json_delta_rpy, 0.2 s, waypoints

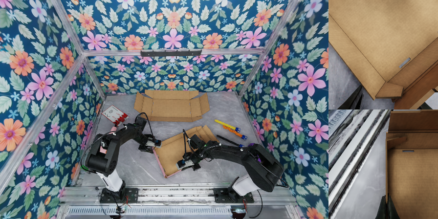R 131 -46 35, -30 60 -74, 90 44 0, 3. L 261 134 32, -10 -53 -84, -96 29 -6, 60. Camera -107 50 910, 61 1 -79, 0 -100 -2

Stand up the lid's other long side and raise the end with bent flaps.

{"right": {"position": {"x": -2.0, "y": -6.4, "z": -7.7}, "rotation": {"roll": -1.9, "pitch": -1.0, "yaw": 1.0}, "grip": 0.00}, "left": {"position": {"x": -12.9, "y": -7.9, "z": 1.1}, "rotation": {"roll": -1.5, "pitch": 2.5, "yaw": -1.7}}}
